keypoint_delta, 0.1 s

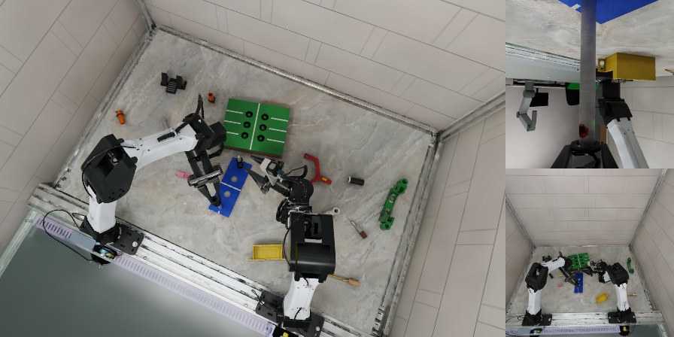R -6 887 253, -84 -2 55, -55 -1 -84, 38. L -109 893 144, 32 51 -80, 93 1 38, 21. Camera 1012, 0 97 26, 100 0 0

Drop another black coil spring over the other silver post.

R500500500502500504497500496 L502506500498501500506501503
